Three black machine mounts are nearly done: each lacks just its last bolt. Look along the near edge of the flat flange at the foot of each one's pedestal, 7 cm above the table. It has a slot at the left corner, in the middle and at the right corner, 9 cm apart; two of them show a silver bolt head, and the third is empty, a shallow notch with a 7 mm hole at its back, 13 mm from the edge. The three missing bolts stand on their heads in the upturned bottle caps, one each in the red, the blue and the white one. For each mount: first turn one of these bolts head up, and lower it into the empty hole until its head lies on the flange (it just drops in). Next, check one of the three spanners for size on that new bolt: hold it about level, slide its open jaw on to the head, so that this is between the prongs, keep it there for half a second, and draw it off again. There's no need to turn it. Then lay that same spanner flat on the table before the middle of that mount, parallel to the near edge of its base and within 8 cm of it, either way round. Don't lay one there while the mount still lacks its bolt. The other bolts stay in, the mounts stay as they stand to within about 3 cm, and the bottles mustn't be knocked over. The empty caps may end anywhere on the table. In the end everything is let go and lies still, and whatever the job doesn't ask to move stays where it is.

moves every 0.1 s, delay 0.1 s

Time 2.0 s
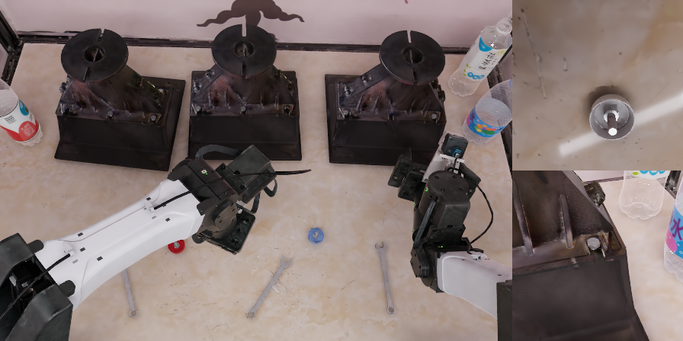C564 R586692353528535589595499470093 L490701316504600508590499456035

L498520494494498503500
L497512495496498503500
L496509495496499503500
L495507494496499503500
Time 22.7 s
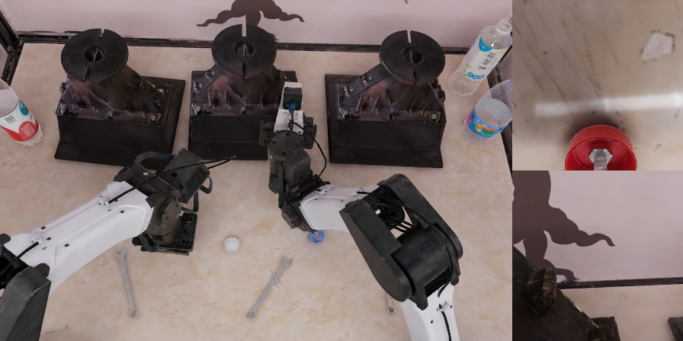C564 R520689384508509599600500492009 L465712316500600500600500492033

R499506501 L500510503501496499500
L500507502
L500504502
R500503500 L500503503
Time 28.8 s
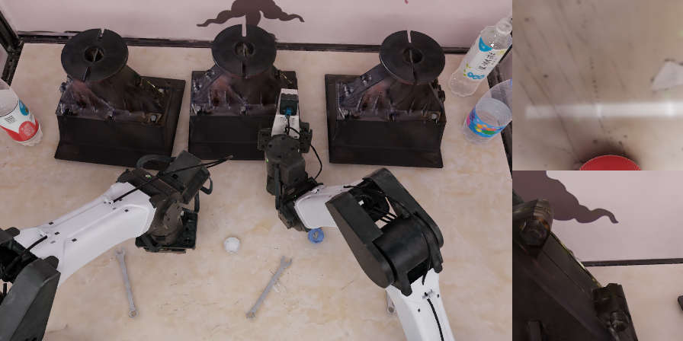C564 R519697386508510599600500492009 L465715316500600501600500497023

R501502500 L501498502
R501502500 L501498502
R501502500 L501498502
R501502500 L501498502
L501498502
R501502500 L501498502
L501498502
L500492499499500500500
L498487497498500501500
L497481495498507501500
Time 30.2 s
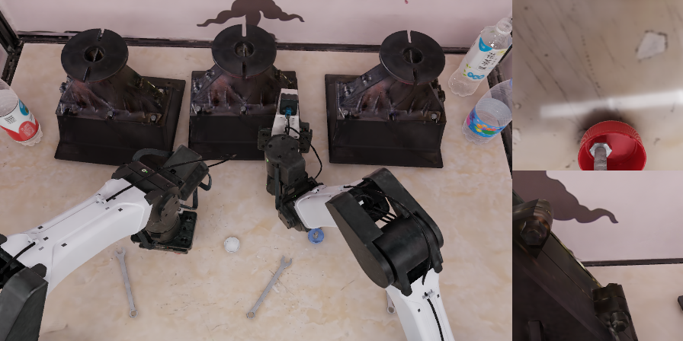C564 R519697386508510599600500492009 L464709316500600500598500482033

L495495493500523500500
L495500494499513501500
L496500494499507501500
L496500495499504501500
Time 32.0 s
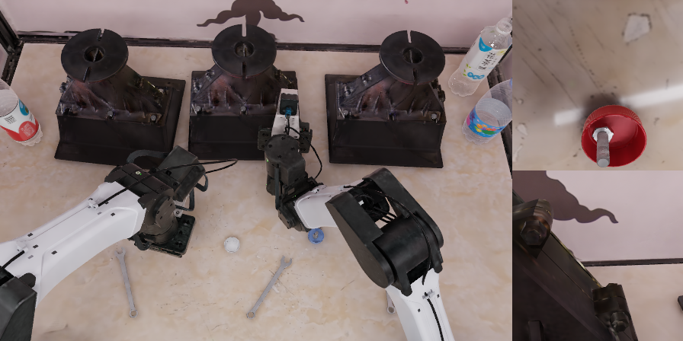C564 R519697386508510599600500492009 L464709315500600501597500477033

L504517507500491499500
L502515504500494500500
L501514502499495500500
L500512501498496501500
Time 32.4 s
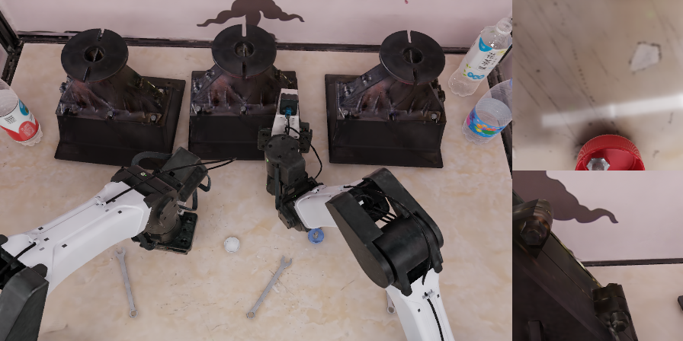C564 R519697386508510599600500492009 L465712317501600502599499484033

L500510501498497501500
L501509502499497500500
L501508502
L501508502
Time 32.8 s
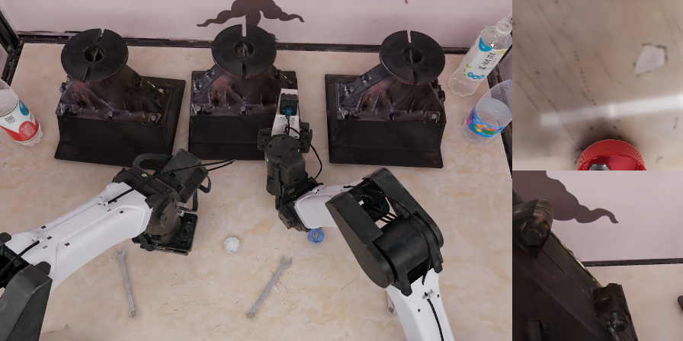C564 R519697386508510599600500492009 L465713317501600502599499485033

L501507502
L500506501
L500504501
hold
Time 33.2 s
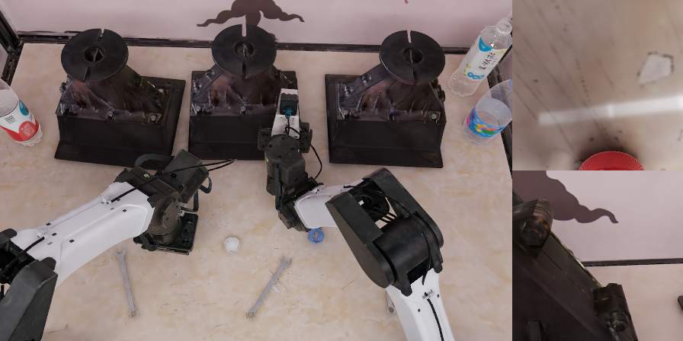C564 R519697386508510599600500492009 L465714317501600501599500486033

hold
hold
hold
L500500499499501500467
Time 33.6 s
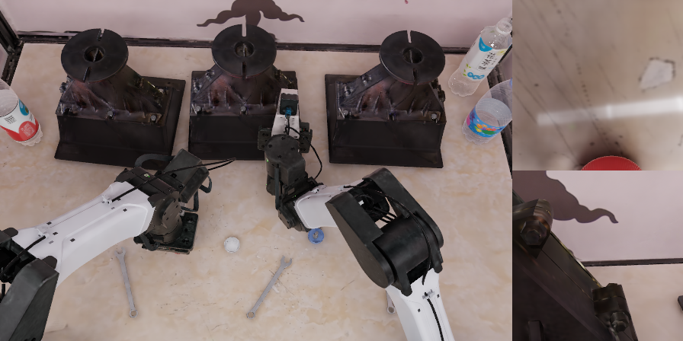C564 R519697386508510599600500492009 L465715317501600502599499487033

L500500499499501501467
L500500499499501500488
L498502497
L498502497
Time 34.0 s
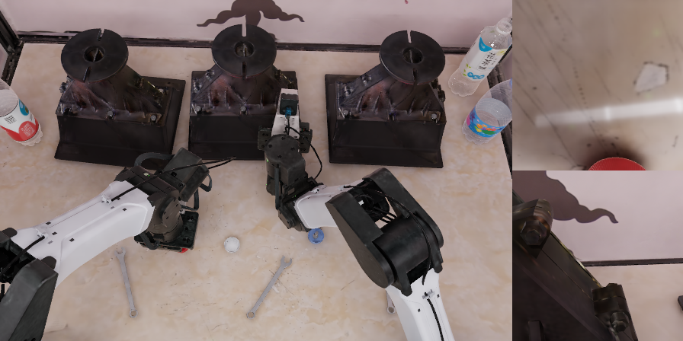C564 R519697386508510599600500492009 L465714318501600502599499487004

L498501498
L499501498
L499501498
L499501498
L499501498
L499501498
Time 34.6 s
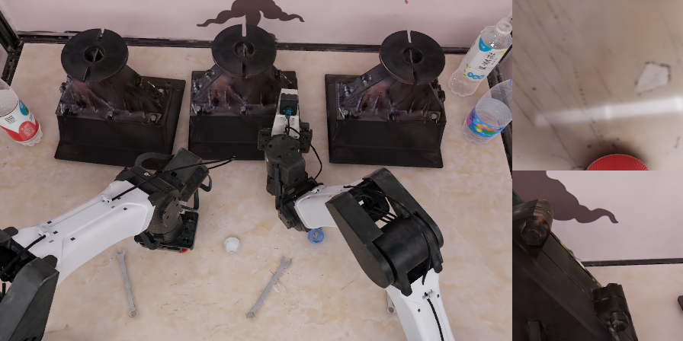C564 R519697386508510599600500492009 L465715318501600502599499487004

L499501498
L499501498
L499501498
L499501498
L499500498
L499500498
L499501498
L499501498
L499500498
L499500498
L499500498
L499500498
L499500498
R500501500500500500514 L499495498501500500497
R500500500500500500512 L498489498
R500498494500500500510 L502478502507500496497
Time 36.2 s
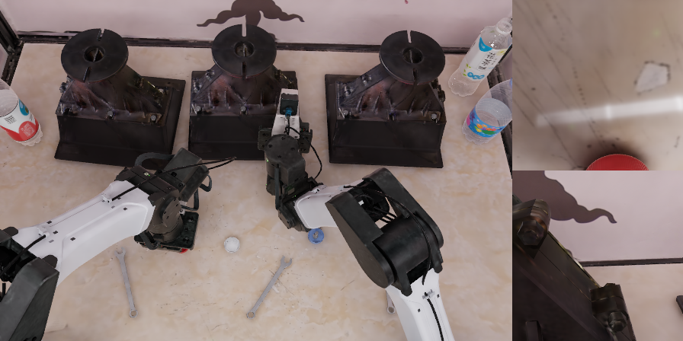C564 R520697386509510599600500491015 L465715318501600501599499487004

R498497489 L506467506512501493497
R496496479498497500500 L522451518526506483497
R492493470497496499500 L536439531539512475497
R487489456490488508500 L545438534546517470497
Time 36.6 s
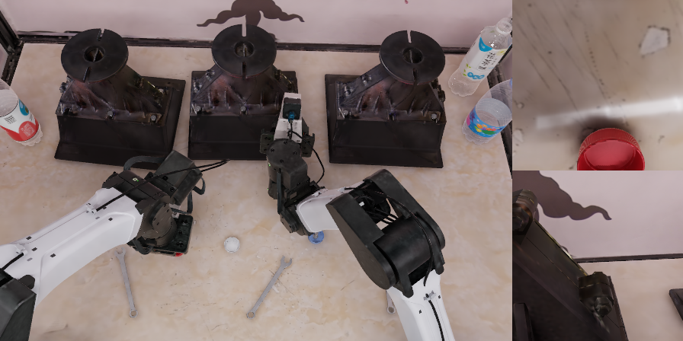C564 R521698383509511599600501491020 L464709315505600507599496485004

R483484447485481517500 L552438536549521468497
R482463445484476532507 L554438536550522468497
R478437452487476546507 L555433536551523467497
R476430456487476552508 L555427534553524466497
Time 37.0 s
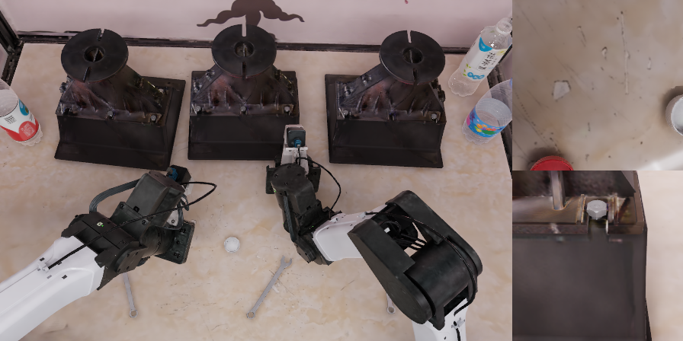C564 R519706364491537592599508507024 L472700318532588536591482464004

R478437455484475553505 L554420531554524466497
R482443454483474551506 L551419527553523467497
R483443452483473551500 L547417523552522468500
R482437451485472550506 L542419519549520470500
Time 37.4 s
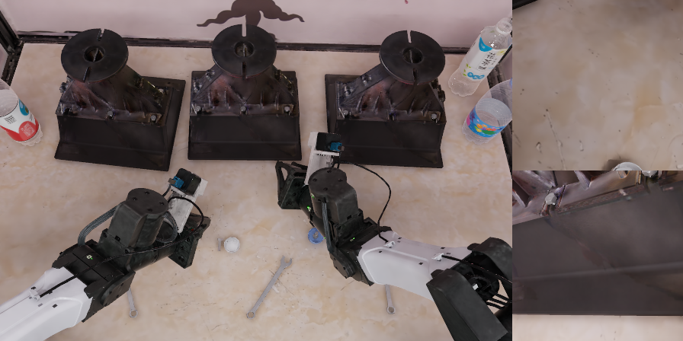C564 R517696349456544578583553517033 L482694322559562551576478439000

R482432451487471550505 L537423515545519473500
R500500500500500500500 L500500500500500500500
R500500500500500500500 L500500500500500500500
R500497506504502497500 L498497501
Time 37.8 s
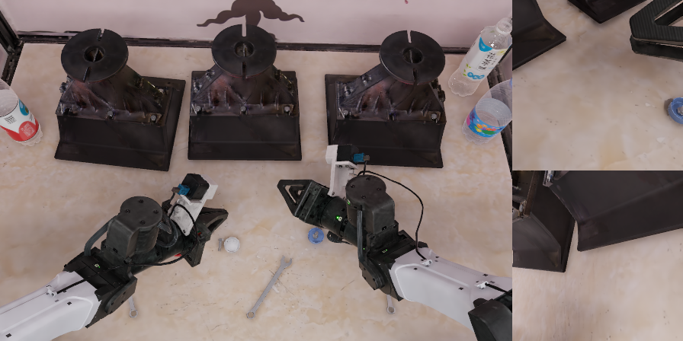C564 R517696338435545562563577510038 L488693323571549551566480428000

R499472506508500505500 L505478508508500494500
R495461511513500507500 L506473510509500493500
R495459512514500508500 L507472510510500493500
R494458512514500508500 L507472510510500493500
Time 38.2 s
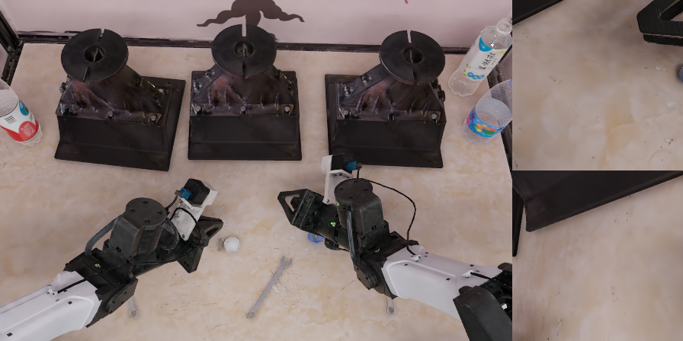C564 R518703336439553559568574505038 L486697321568554549567479429000

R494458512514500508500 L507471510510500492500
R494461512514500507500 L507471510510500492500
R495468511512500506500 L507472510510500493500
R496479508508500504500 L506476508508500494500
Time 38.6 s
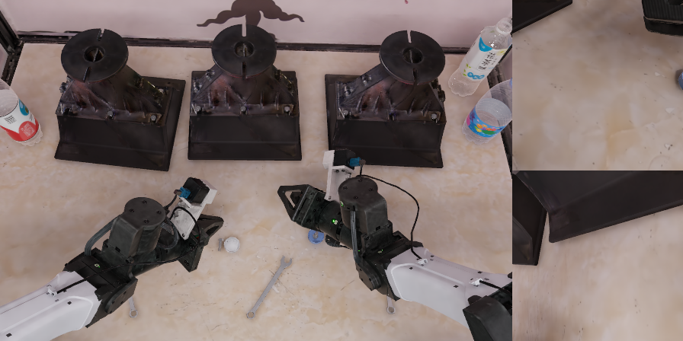C564 R517697337437547562565575509038 L487695322569552550567480429000

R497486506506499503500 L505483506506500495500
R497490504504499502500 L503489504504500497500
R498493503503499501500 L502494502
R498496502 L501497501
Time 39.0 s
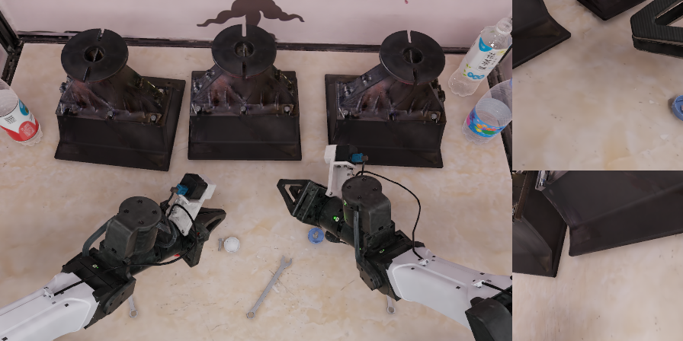C564 R517693339435542564563577513038 L488691323571546553566481427000

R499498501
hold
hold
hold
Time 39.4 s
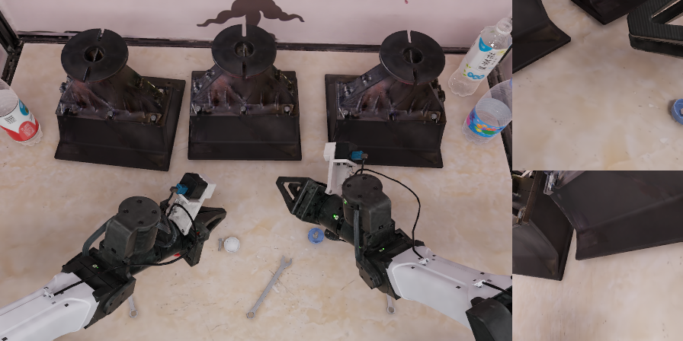C564 R516692339435540564562577515038 L488690324572545554566481427000

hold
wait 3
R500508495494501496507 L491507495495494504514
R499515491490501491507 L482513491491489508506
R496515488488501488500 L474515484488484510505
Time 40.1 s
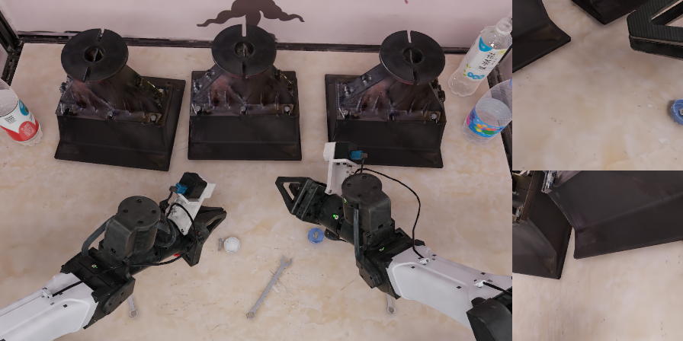C564 R516693339435542564563576514042 L487690323570546554567480429006

R493516485487501486500 L469519479486480512500
R493517482486500485500 L463523474483477514505
R495519481485501483500 L457526471481474516500
R496521479483501480495 L448527467479470519508
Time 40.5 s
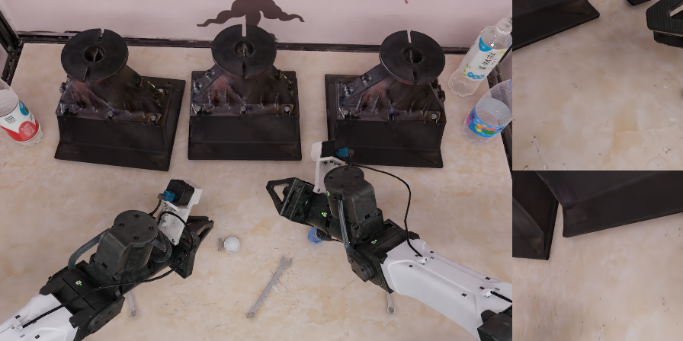C564 R512693336439554558570571508044 L481689317559555560579479442008

R495521477482501478495 L443525463478468520507
R494522473480500476493 L436520458477464522510
R496528470477501473500 L431518452475460523507
R496534465474501469494 L429515450474458522511
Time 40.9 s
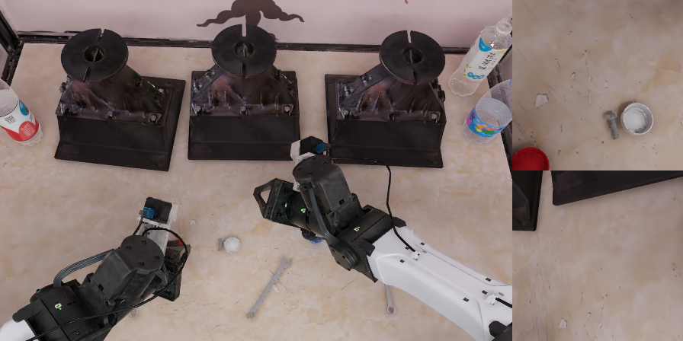C564 R506691332446569549580560503037 L470690307536572560593481468019

R497536461471501466500 L428512449473456521508
R497532459470501464493 L434510454476458519509
R497529458470501463495 L442509458479461517506
R498527459472501464494 L454508468485469514506
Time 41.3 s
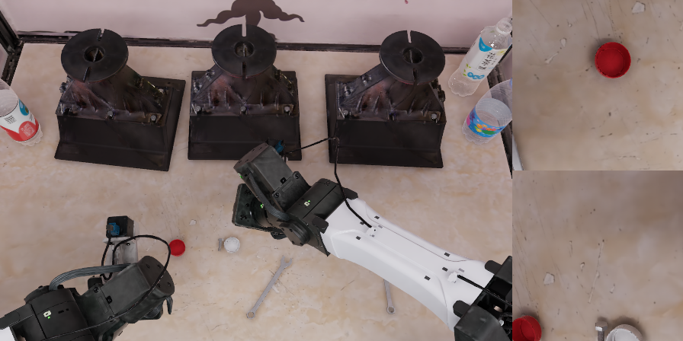C564 R496693325463588530592540496029 L457689294508588547599487507032

R500526460473501465500 L464506478490475511500
R501526465477502468495 L474504487494483509500
R501525470480502471500 L481503491497490508500
R504530476485502477500 L484503493498495508500
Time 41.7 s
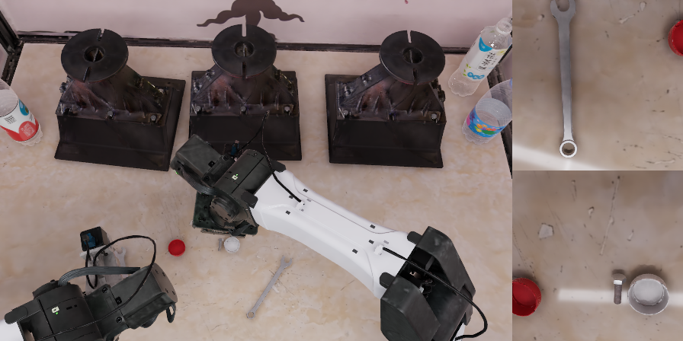C564 R486695319482598510598518493023 L451690289495592539595492531036

R505533482489502482500 L486504495498498508500
R511533484492502485500 L487504496498499508500
R511530488494502488500 L487504496498500508500
R511523489495502490500 L488503497499500507500
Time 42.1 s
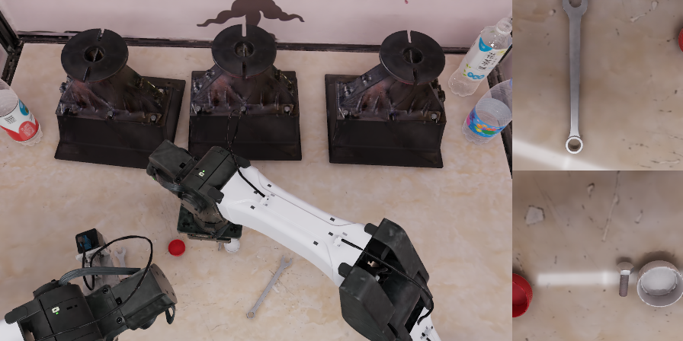C564 R484700317491600503599509493022 L450690288493593537594494534036

R511520490496502491500 L491502498500500506500
R511520490496502491500 L494501499500500504500
R511520490496502491500 L496502500
R511520490496502491500 L498501500
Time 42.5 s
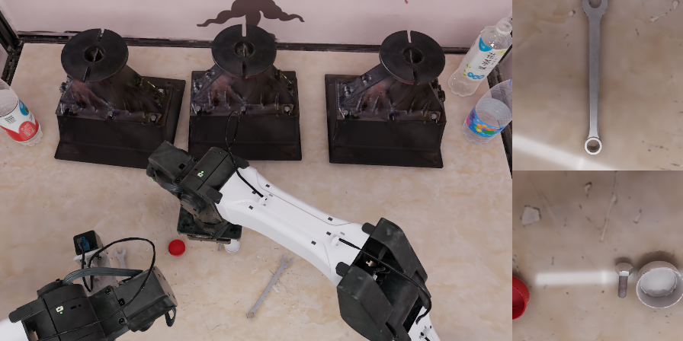C564 R484700317492600503599508492022 L448690287488592536594499534036

R511520490496501491500
R511518490496501491500
R510513492497501493500
R507506496499501496500
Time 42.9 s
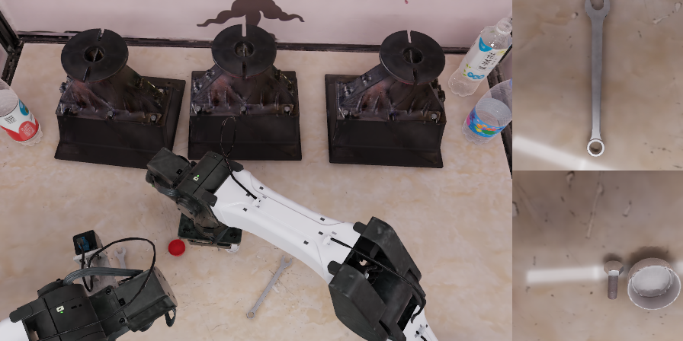C564 R485704315497600499600503491022 L448690287488592537594499534036

R504501499
R501498501
R500497501
R500497501
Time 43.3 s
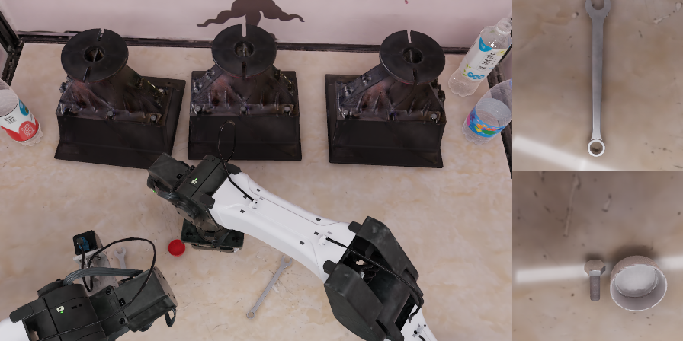C564 R487706314500600499600500490022 L448691287487592537594499534036

R499497501
R499497501
R499497501
R499497501
R499497501
R499497501
R499497501
R499497501
R499498501
R499498501
R499498501
R499498500
R498508520 L501508513511500501500
R497519540502500502500 L502516525522499502500
R497531543502500502500 L501524530527499503500
R501547538 L502523532530498502500
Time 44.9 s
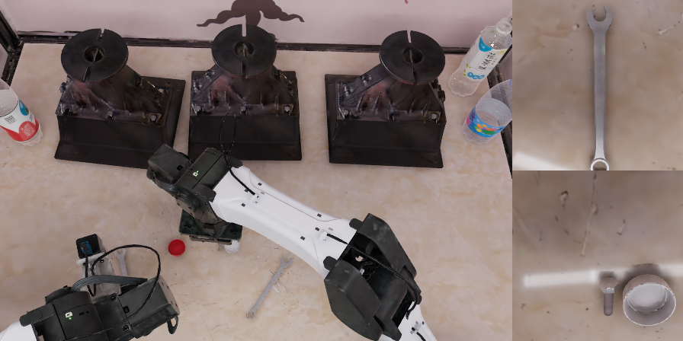C564 R485705320497600501599503490022 L446696289485588544595500532036

R501545514 L504523532530497501500
R497535497499497498500 L505524531530497500500
R497523487499497499500 L504526527525497499500
R497516486 L503527523521497499500
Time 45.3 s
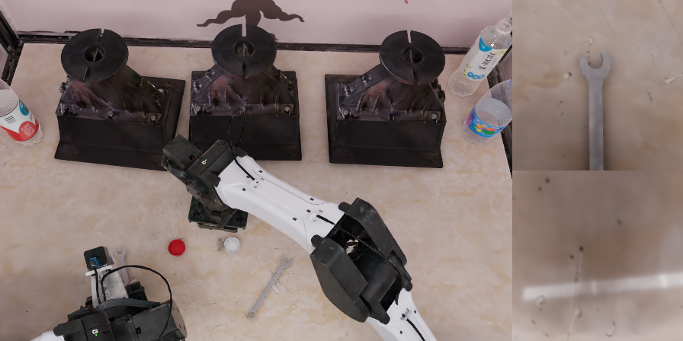C564 R487715326498600500599502488022 L444708295480575563595499531036

R497510488 L504521517514498497500
R497504492 L506515513509499496500
R496500496 L507508510507499496500
R496498498 L504506508505500498500
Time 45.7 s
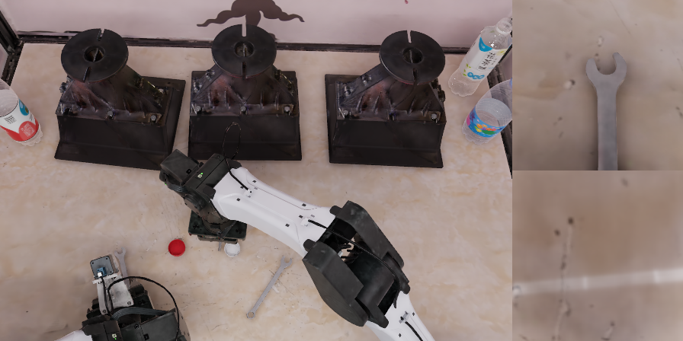C564 R487719322500600499600500490022 L443717298477568570595499532036

R496498499 L500504506503500500500
R497498499 L498505503501500501500
R497498498 L498505501
R497498498 L498505500
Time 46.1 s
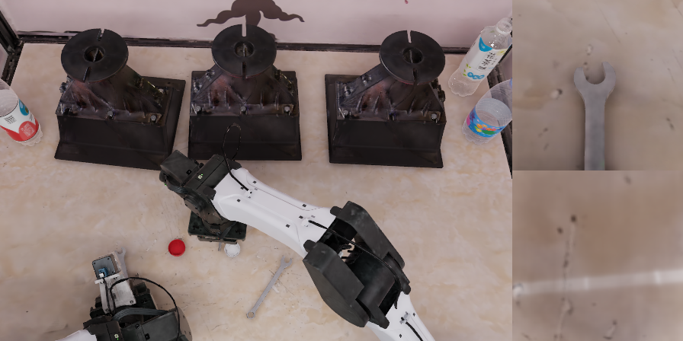C564 R487719322500600499600500490022 L443718300478565573595497532036

R498498499 L498505499
R498498499 L498505498
L498505498
L498505498
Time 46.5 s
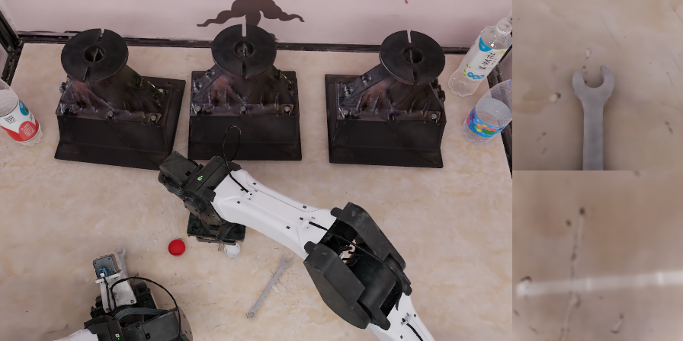C564 R487719322499600500600501490022 L443718300477564573595497532036

L498505498
L498505497
L498505497
L498505497
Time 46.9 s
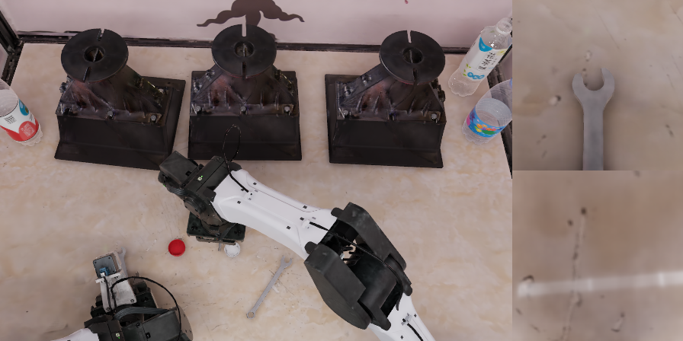C564 R487719322498600500599502490022 L443718300477564573595497532036

R500501499 L498505497497499500464
R500501498 L498505497497499500464
R500501498 L500505497497500500486
L501504497497500499493
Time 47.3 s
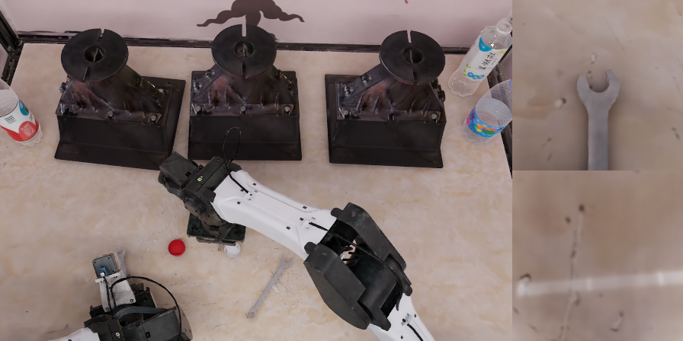C564 R487719321499600500600501490022 L443718300476563573595499532008

L501504497497500499493
L501504497497500499493
L501504497
R500500500500500499478 L501504497
R500500500500500499478 L501504497
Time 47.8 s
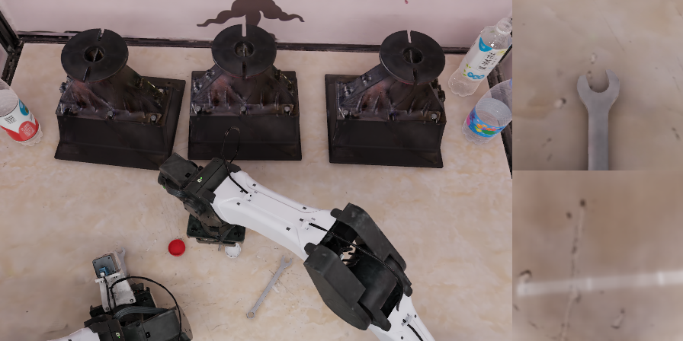C564 R487719321499600500600501490016 L443718300476563573595499532008

R500500500500500499491 L501504497
R500500500500500499491 L501504497
R500500501500500499491 L501504497
L501504497
L501504497
R501502501 L501504497
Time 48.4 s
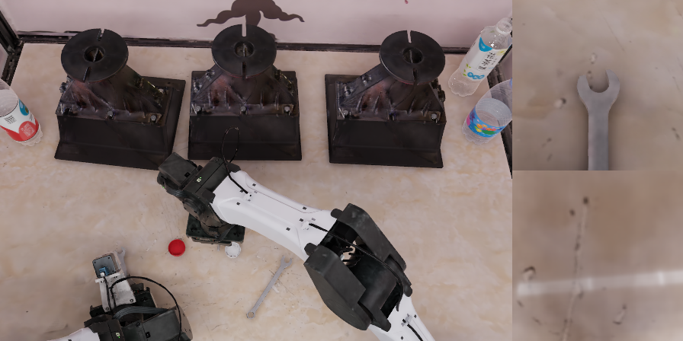C564 R486718321498600500599502490010 L443718300476563573595499532008

R501503500 L501504497
R501503500 L501504497
R501503500 L501504497
R501503500 L501504497
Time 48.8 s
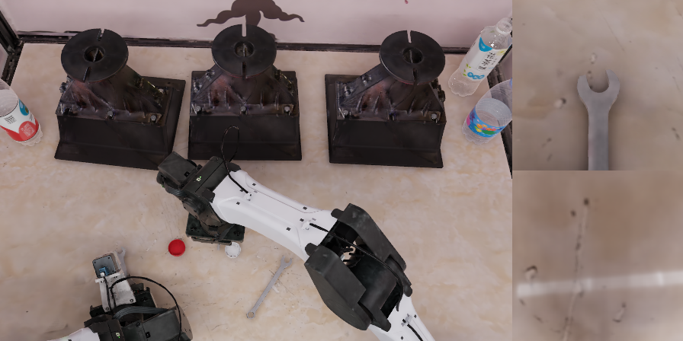C564 R486718321499600500600501490010 L443718300476563573595499532008

R501504500 L501504497
R501504499 L501504497
R501504499 L501504497
R501504499 L501504497
R501504499 L501504497
R501504499 L501504497
R501503499 L501504497
R501503499 L501504497
R501503499 L501504497
R501503499 L501504497
R501503499 L501504497
R500503500 L501504497
L501504497
L501504497
L501504497
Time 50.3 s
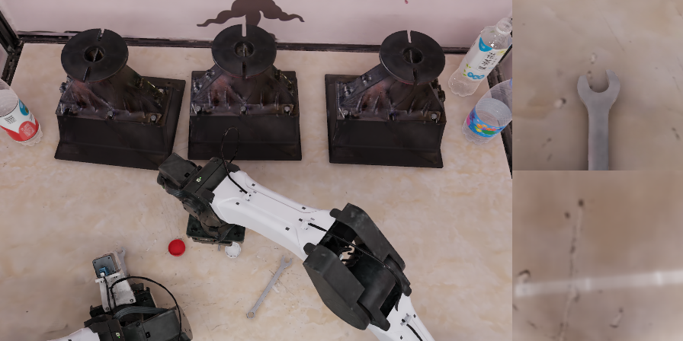C564 R487719321499600500600500490010 L443718300476563573595499532008

L501504497
L501504497
R501493499 L498499495496500501493
R504487498499500499491 L494493493495500503493
R504477502502500499491 L502483498496501501493
R504466507505500500491 L510474504498502499493
R515457522516501501491 L533467522501507498493
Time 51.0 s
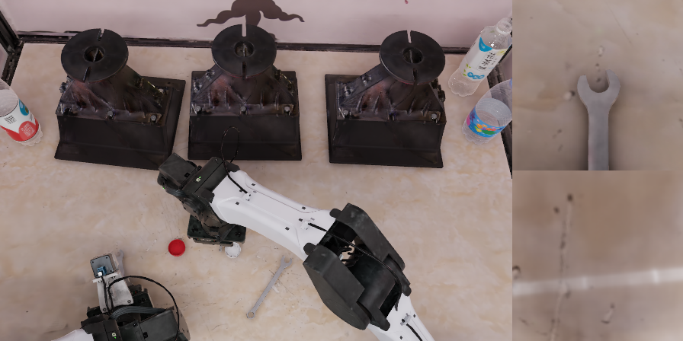C564 R487718321501600500600499490010 L442717299476567571595499532008

R528451535526502502491 L551463537503512498493
R548448544536504502491 L563466546503517501493
R557449553542505502491 L569468551503521502493
R563453558545505502491 L571469552503523504493
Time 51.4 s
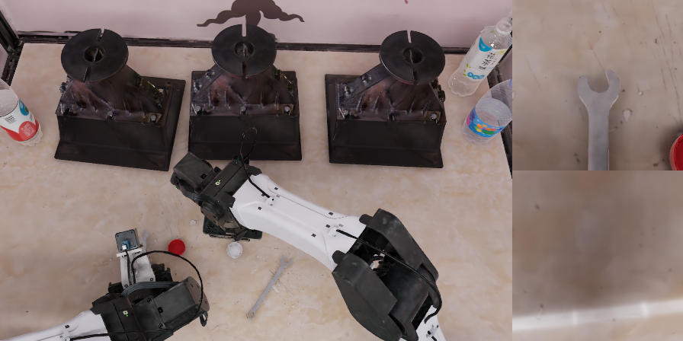C564 R499711325505598518599497488010 L456709308483568571597499523008

R563457559546505501491 L571468553503524504493
R561456557547504501491 L572468553503524504493
R559452557548504502491 L571468552503524504493
R559448557549503503491 L570468552503523504493
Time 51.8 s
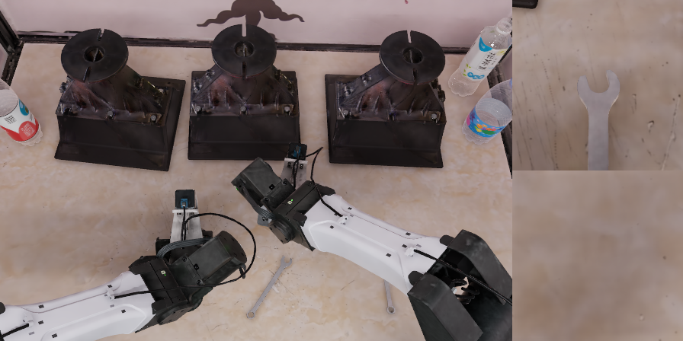C564 R523706336511585551598497483010 L476703322495569572600505502008

R560444556550503502491 L570468551503523504493
R557444551548502501491 L569467551503523504493
R554443547547500500491 L568468549503523504493
R549443542544499498491 L564470551503522504493
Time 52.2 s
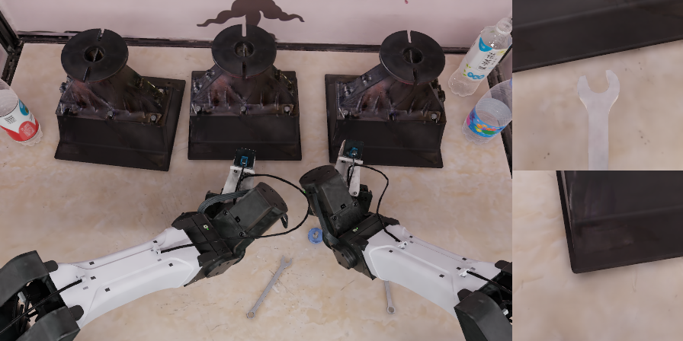C564 R546702346516561577598501479010 L498697338508570571598509480008

R545443538542498497491 L560471553503522505493
R537445534539497497491 L540479552504518506493
R534453529535496497491 L522485549506514506493
R530461524530496496491 L505492537505510506493
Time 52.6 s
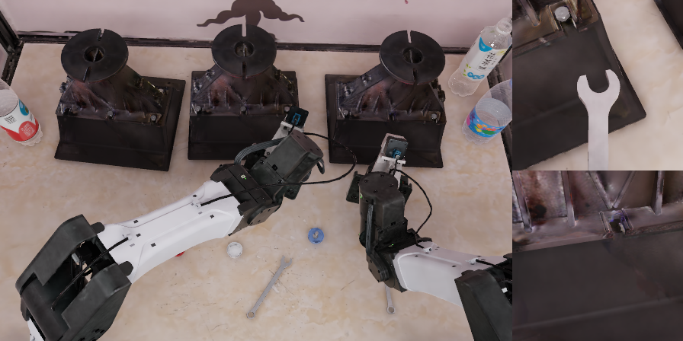C564 R564696354522536591597501476010 L515692354519570569592512462008

R528463520527497496491 L500493530506507505493
R523470516522497496491 L504489520506505503493
R520478512517498496491 L508484513506503500493
R511479508513498497491 L511481510506502498493
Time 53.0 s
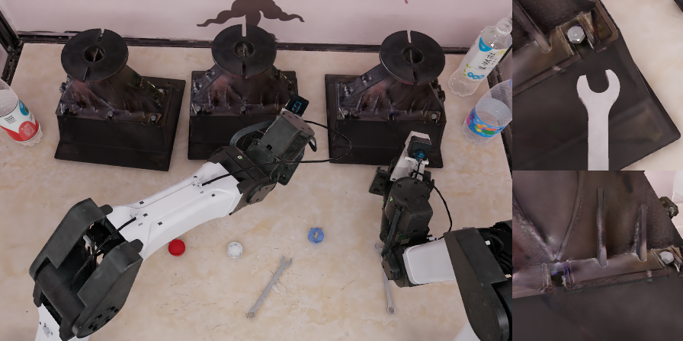C564 R575695359525521595597500475010 L513695361518571568588519456008

R503478505511497498491 L510481509506501497493
R499476504510497499491 L509483509505501497493
R498479503508497500491 L509483509505500497493
R499482502507498500491 L507485508505500497493
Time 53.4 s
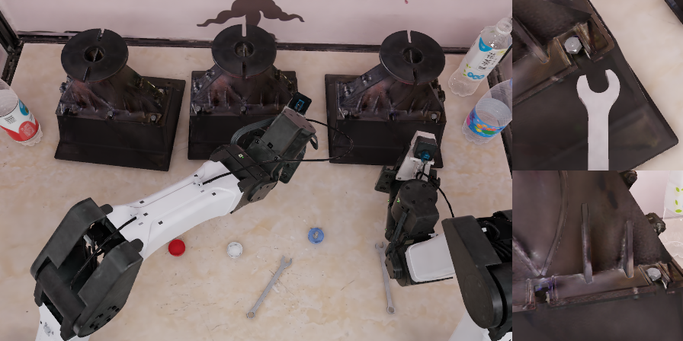C564 R577694360525516595597499475010 L514693362519570568587520455008

R499483502507498500491 L504491505504500498493
R500484502506498500491 L502496502
R500488501504499500491 L501498501
R501492500
